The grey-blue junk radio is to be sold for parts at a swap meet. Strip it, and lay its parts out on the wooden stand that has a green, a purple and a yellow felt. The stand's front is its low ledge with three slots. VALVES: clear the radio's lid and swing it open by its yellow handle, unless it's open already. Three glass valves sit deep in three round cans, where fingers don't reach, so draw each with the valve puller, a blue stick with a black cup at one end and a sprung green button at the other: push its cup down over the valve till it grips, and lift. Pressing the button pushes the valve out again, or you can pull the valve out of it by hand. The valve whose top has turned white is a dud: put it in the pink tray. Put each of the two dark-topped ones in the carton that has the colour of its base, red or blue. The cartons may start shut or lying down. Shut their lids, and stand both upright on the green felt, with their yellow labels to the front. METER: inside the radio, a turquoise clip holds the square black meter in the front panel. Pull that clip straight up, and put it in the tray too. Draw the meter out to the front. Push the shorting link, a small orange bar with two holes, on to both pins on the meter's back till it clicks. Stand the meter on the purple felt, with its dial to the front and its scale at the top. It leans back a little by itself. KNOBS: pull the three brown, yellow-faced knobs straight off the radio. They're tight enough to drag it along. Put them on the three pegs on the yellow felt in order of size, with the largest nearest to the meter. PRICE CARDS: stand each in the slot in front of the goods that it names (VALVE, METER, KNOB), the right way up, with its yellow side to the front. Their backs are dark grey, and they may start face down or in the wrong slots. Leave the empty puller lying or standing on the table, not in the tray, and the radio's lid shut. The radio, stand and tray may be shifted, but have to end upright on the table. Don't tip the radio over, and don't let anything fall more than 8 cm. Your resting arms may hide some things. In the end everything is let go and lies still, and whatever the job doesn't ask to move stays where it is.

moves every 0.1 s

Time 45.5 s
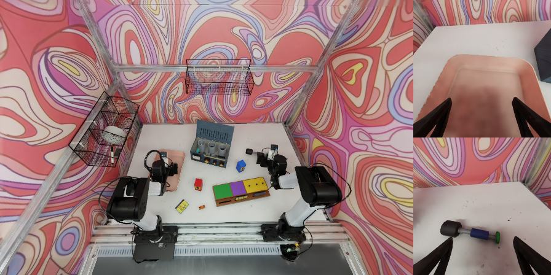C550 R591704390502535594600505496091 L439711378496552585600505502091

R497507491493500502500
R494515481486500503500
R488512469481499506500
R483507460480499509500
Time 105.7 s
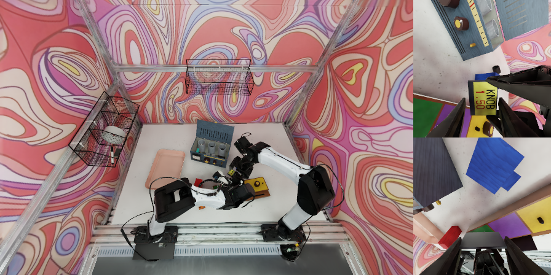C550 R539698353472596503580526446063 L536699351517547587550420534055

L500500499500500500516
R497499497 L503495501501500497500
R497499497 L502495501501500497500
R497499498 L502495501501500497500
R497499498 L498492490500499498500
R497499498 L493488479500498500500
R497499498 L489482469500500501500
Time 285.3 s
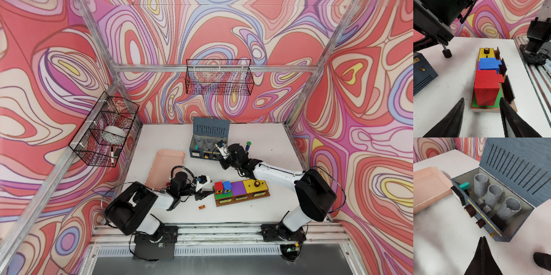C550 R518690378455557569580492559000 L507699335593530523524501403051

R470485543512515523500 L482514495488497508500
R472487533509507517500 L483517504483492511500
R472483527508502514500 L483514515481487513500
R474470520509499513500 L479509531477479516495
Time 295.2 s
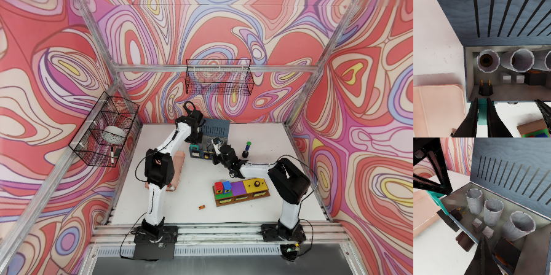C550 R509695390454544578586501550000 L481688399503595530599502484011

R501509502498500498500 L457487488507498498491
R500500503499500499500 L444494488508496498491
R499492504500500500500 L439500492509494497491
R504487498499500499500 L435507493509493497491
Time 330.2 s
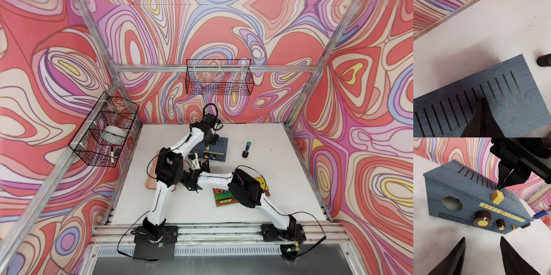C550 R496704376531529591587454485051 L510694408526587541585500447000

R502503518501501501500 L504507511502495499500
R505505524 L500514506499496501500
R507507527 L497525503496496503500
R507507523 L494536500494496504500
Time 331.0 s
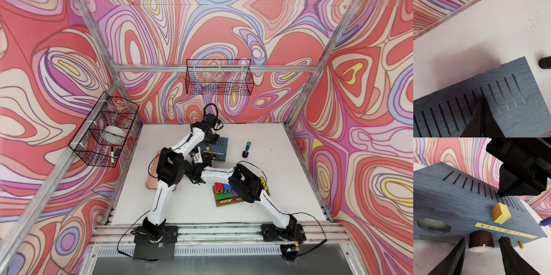C550 R500705388534527590587456480051 L510694409525588541585500448000

R502510503497498498500 L489556493489496508500
R500508501497498499500 L489556493489496508500
R499507500497498500500 L489556493489496508500
R500507500497498500500 L489556493489496508500
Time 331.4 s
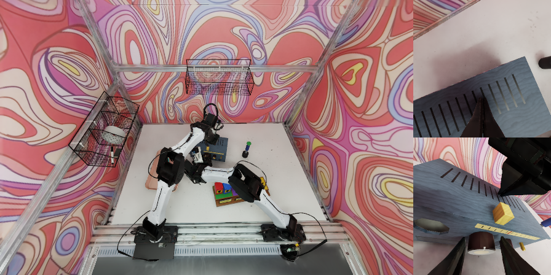C550 R500706388534527590587455481051 L510694409525588541585500448000

R500507500497498499500 L489556493489496508500
R501506500 L489556493489496508500
R501504499 L489556493489496508500
R501502500 L489556493489496508500
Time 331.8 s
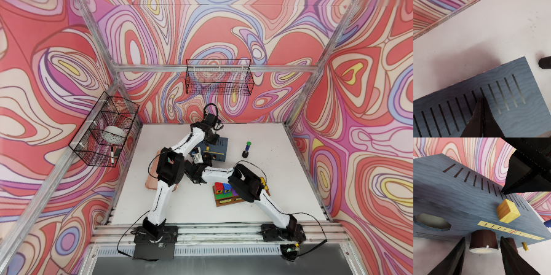C550 R500708388532529590587454483051 L510694409525588541585500448000

L489556493489496508500
L489556493489496508500
L489556493489496508500
R501500500501500500471 L489556493489496508500
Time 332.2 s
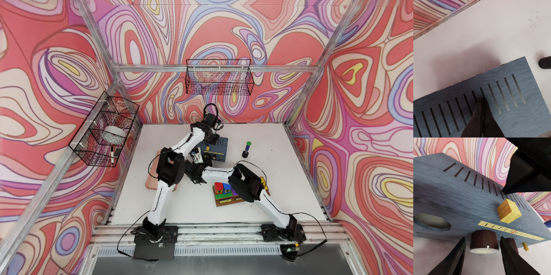C550 R500708388533529590587454483045 L510694409525588541585500448000

R501499500501500500471 L489556493489496508500
R499499500500500501485 L489556493489496508500
R499500500499500501485 L489556493489496508500
R499500499499500501485 L489556493489496508500
R496501496499499500490 L489556493489496508500
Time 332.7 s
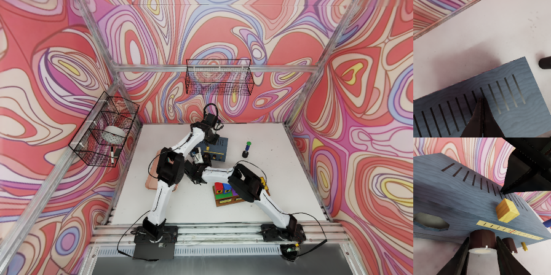C550 R500708388533528590587454483039 L510694409525588541585500448000

R493503492498497499490 L489556493489496508500
R494504486498498500490 L489556493489496508500
R496504481 L489556493489496508500
R496503476498500500490 L489556493489496508500
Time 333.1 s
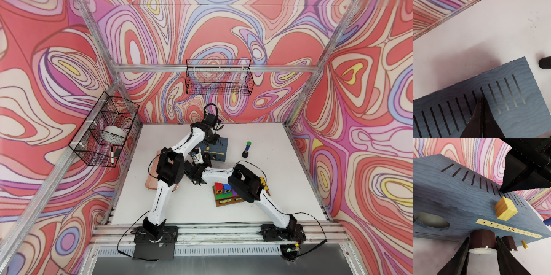C550 R500708388533528590588455482039 L510694409525588541585500448000

R496502472 L489556493489496508500
R495501472497499497490 L489556493489496508500
R496499477498499497490 L489556493489496508500
R499494489 L489556493489496508500
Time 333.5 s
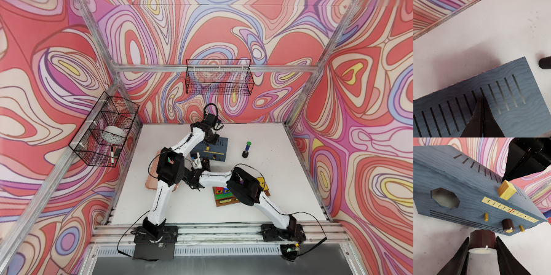C550 R499710380532531590587453485039 L510694409525588541585500448000

R500492496 L489556493489496508500
R499491499503501501490 L489556493489496508500
R498490500503501501490 L489556493489496508500
R498490500503501501490 L489556493489496508500
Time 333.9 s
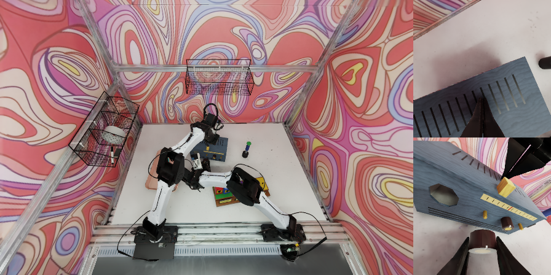C550 R499710379533531589587453485039 L510694409525588541585500448000

R498490500503501501490 L489556493489496508500
R498490500503501501490 L489556493489496508500
R498491500503500500490 L489556493489496508500
R499493499 L489556493489496508500
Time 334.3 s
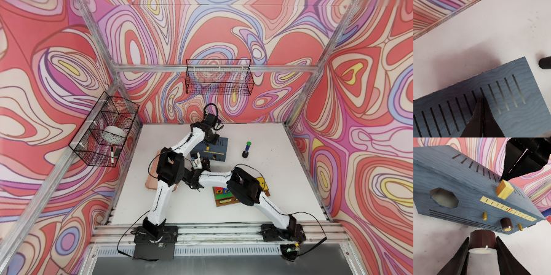C550 R499709379532531589587454484039 L510694409525588541585500448000

R500494499 L489556493489496508500
R500494499 L489556493489496508500
R500495500 L489556493489496508500
R501496500 L489556493489496508500
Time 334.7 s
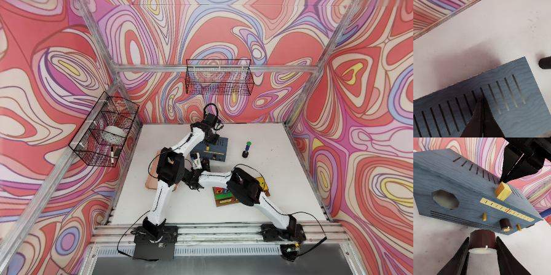C550 R498709379533529590587454484039 L510694409525588541585500448000

R501497500 L489556493489496508500
R501498500 L489556493489496508500
R501498499 L489556493489496508500
R501498499 L489556493489496508500
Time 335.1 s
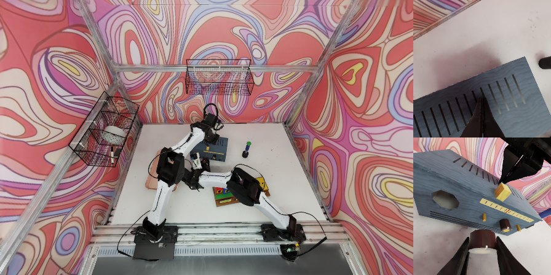C550 R498709379533529590587453484039 L510694409525588541585500448000

R501498500 L489556493489496508500
R500497500 L489556493489496508500
R500497500 L489556493489496508500
R500497500 L489556493489496508500
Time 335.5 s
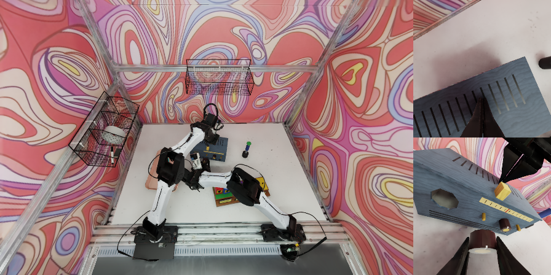C550 R499708379533529590587453484039 L510694409525588541585500448000

R500498500 L489556493489496508500
L489556493489496508500
L489556493489496508500
L489556493489496508500
L489556493489496508500
R498494496498498505490 L489556493489496508500
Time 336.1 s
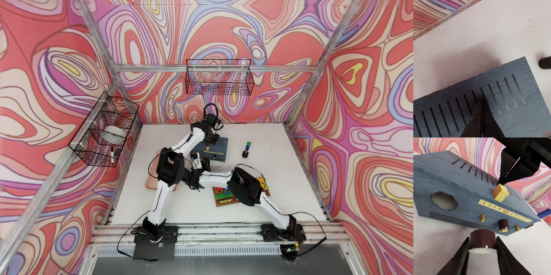C550 R499708379533529590587453483039 L510694409525588541585500448000

R496487491496496509490 L489556493489496508500
R497481487491491518490 L489556493489496508500
R496477485487487526490 L489556493489496508500
R507477481482485532490 L489556493489496508500
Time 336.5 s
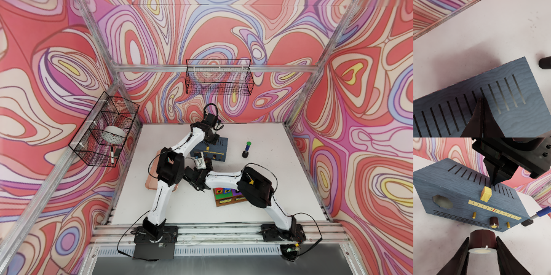C550 R502700374522539590593465492039 L510694409525588541585500448000

R512478479479484535490 L489556493489496508500
R528487477476492534490 L489556493489496508500
R539495478473500534490 L489556493489496508500
R548507478471509530490 L489556493489496508500
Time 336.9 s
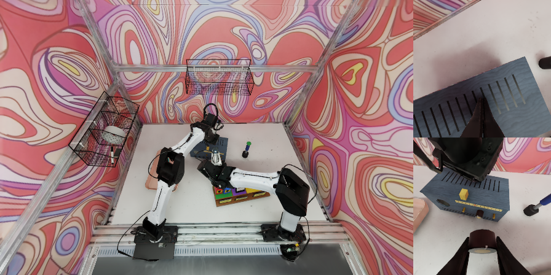C550 R515690367502558581600497500039 L510694409525588541585500448000

R555518474468514525490 L489556493489496508500
R557523471467516522490 L489556493489496508500
R558523469466516522490 L489556493489496508500
R558521468466516522490 L489556493489496508500
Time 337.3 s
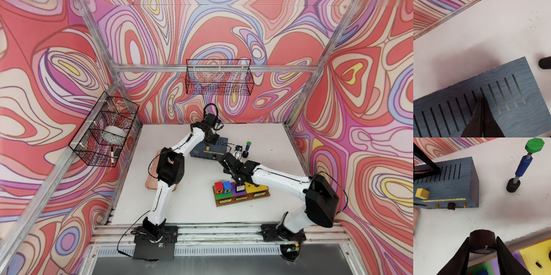C550 R537691362500577564596517479039 L510694409525588541585500448000

R556518468466516522490 L489556493489496508500
R549517467466518523490 L489556493489496508500
R543518464465519523490 L489556493489496508500
R529520462463522523490 L489556493489496508500
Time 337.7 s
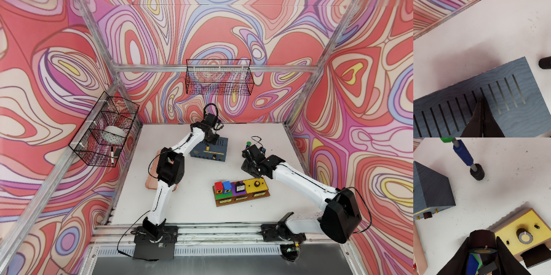C550 R557692356496590543582528450039 L510694409525588541585500448000

R518520460461525524490 L489556493489496508500
R502519461460527523490 L489556493489496508500
R490514464460528523490 L489556493489496508500
R481512471462528522490 L489556493489496508500
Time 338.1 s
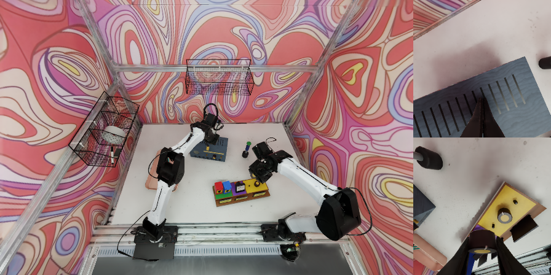C550 R562696347486598515559520422039 L510694409525588541585500448000

R479512476464528522490 L489556493489496508500
R482519480470523518490 L489556493489496508500
R486526483474518515490 L489556493489496508500
R489527485481511510490 L489556493489496508500
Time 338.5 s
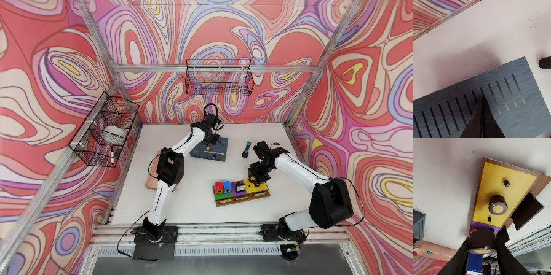C550 R560700344476597500540509409039 L510694409525588541585500448000

R492528486484507507490 L489556493489496508500
R492519490489504506490 L489556493489496508500
R492512494491502506490 L489556493489496508500
R493508494492502506490 L489556493489496508500
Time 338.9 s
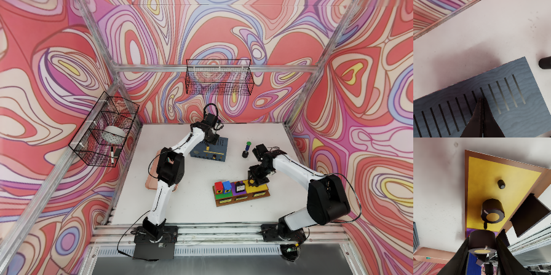C550 R560706343474597495535504406039 L510694409525588541585500448000

R493507493492502505490 L489556493489496508500
R494507493492501505490 L489556493489496508500
R494507492491501505490 L489556493489496508500
R495506493492501504490 L489556493489496508500
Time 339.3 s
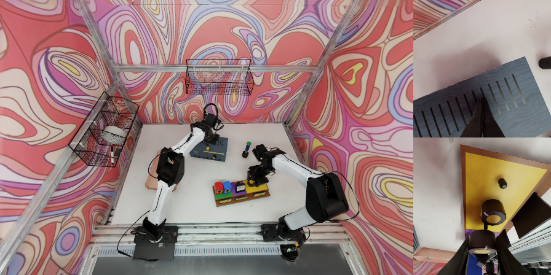C550 R559707342473596492534502406039 L510694409525588541585500448000

R496503494495500503490 L489556493489496508500
R497500495497500502490 L489556493489496508500
R499499496 L489556493489496508500
R500499497 L489556493489496508500
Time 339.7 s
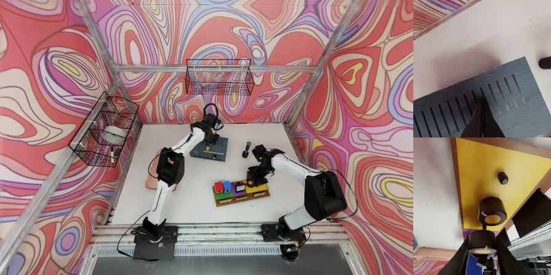C550 R558708341470595489534500406039 L510694409525588541585500448000

R501500498 L489556493489496508500
L489556493489496508500
L489556493489496508500
L489556493489496508500
L489556493489496508500
R501503500499500499490 L489556493489496508500
R501506499497500499490 L489556493489496508500
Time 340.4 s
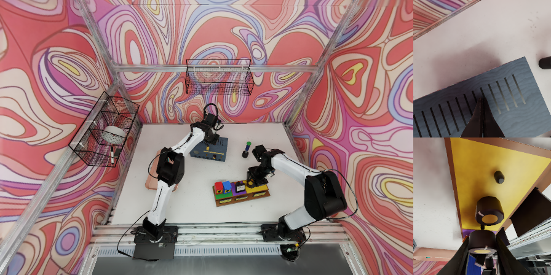C550 R558708341470595488534499406039 L510694409525588541585500448000

R501508498496500498490 L489556493489496508500
R501509498496500498490 L489556493489496508500
R501508498497500499490 L489556493489496508500
R501507498497500499490 L489556493489496508500
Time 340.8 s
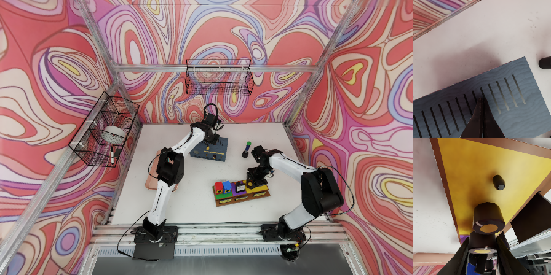C550 R558710340471594484534495406039 L510694409525588541585500448000

R501508499499500499490 L489556493489496508500
R500508500502500500490 L489556493489496508500
R500507499 L489556493489496508500
R500504499 L489556493489496508500
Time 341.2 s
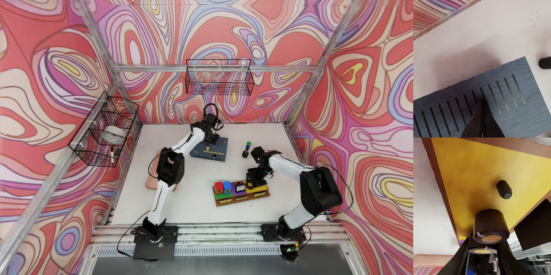C550 R558712341471594485533495406039 L510694409525588541585500448000

R501501499 L489556493489496508500
L489556493489496508500
L489556493489496508500
L489556493489496508500
L489556493489496508500
L489556493489496508500
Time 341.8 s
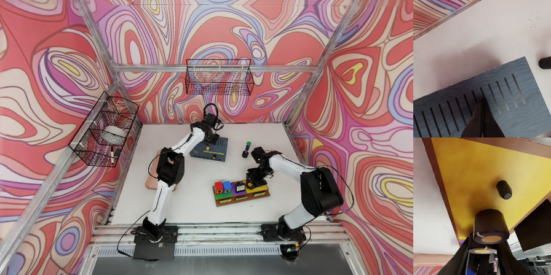C550 R558712341470594486533496406039 L510694409525588541585500448000

L489556493489496508500
L489556493489496508500
L489556493489496508500
R501501499500500500514 L489556493489496508500
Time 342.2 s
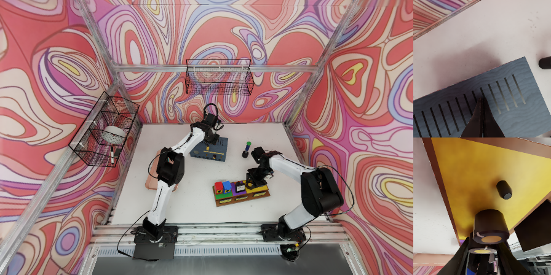C550 R558712341470594486533497406040 L510694409525588541585500448000

R501501499500500500510 L489556493489496508500
R500501500500500500507 L489556493489496508500
R499498504 L489556493489496508500
R499498503 L489556493489496508500
R499498503 L489556493489496508500
R500487499499500499500 L489556493489496507500
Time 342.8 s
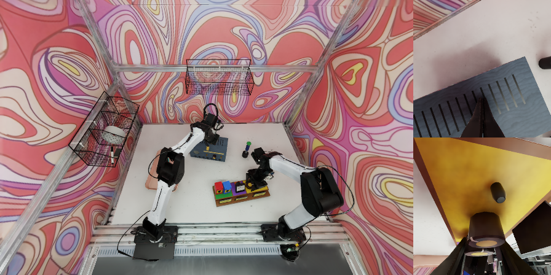C550 R559713340471594485533496406049 L510694409525588541585500448000

R501476494496500499500 L489556493489496508500
R504462500504494495500 L489556493489496508500
R507452506512488491500 L489556493489496508500
R508459508521478487500 L489556493489496508500
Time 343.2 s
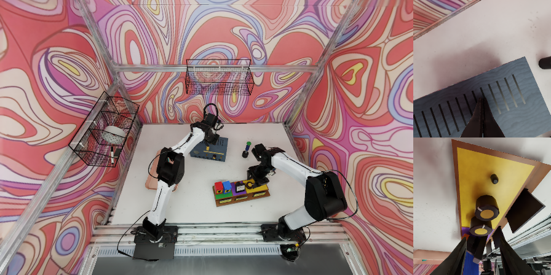C550 R559705340474596487536497407049 L510694409525588541585500448000

R509470508526471483500 L489556493489496508500
R508481506528468480500 L489556493489496508500
R508485509530468479500 L489556493489496508500
R502487514531469479500 L489556493489496508500
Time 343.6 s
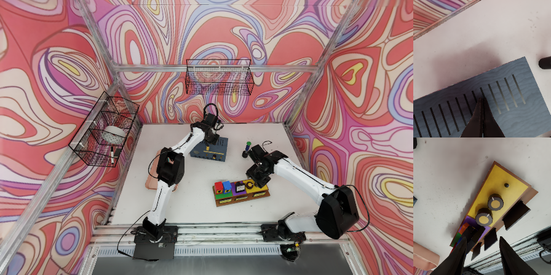C550 R560697340492599510567512426049 L510694409525588541585500448000

R496485521532470479500 L489556493489496508500
R481484530532471479500 L489556493489496508500
R470483535532472480500 L489556493489496508500
R457483541531475480493 L489556493489496508500
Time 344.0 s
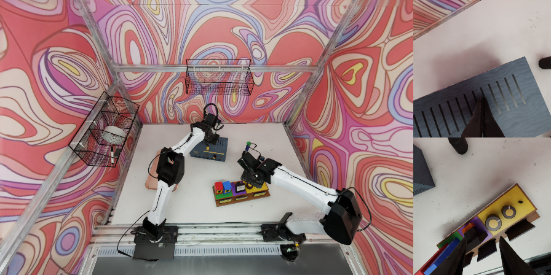C550 R555695342503595532587513452049 L510694409525588541585500448000

R448483546530477481493 L489556493489496508500
R439479552530478482494 L489556493489496508500
R434474555531477483500 L489556493489496508500
R434471554532478482495 L489556493489496508500
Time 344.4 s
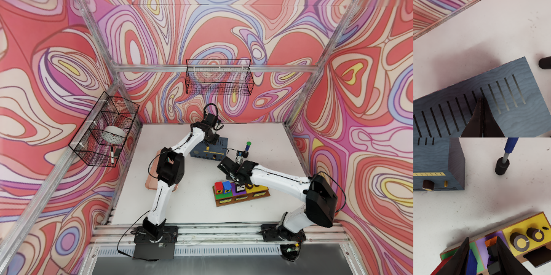C550 R536695354510583555599499483039 L510694409525588541585500448000

R436472551531478481500 L489556493489496508500
R442478548530483474495 L489556493489496508500
R447484546530487469500 L489556493489496508500
R458495539527494462500 L489556493489496508500
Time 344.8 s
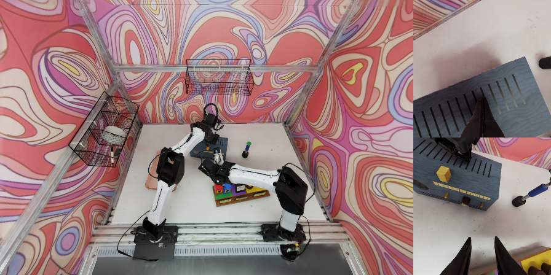C550 R518695366517564575596473502034 L510694409525588541585500448000

R470503531524499458500 L489556493489496508500
R479506524521504462500 L489556493489496508500
R486507518519506465500 L489556493489496508500
R491503512515506475500 L489556493489496508500
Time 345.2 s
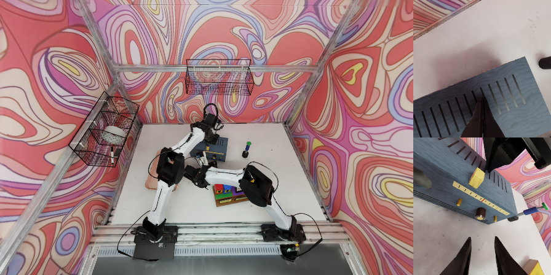C550 R510703373535545582582443497034 L510694409525588541585500448000

R493500509512505482500 L489556493489496508500
R495495506510504489500 L489556493489496508500
R494492505510502494500 L489556493489496508500
R496492503508501496500 L489556493489496508500
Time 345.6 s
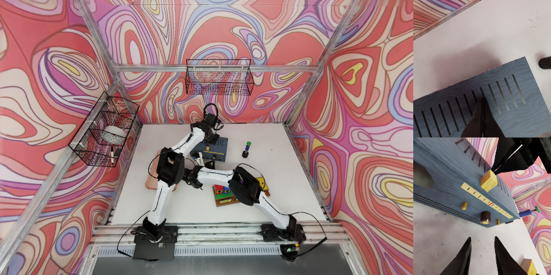C550 R508706375544535583573432490034 L510694409525588541585500448000

R497492501507500497500 L489556493489496508500
R496493502507500498500 L489556493489496508500
R496493501506500499500 L489556493489496508500
R495494502506500499500 L489556493489496508500
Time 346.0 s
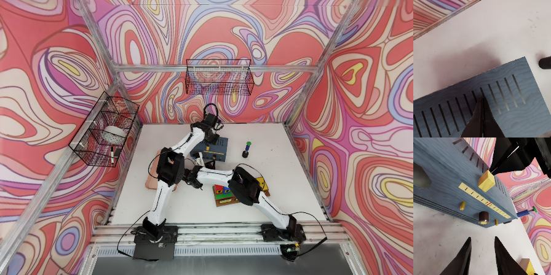C550 R508705375545534583572432489034 L510694409525588541585500448000

R495494501506500499500 L489556493489496508500
R496496501505499499500 L489556493489496508500
R498497500503499499500 L489556493489496508500
L489556493489496508500
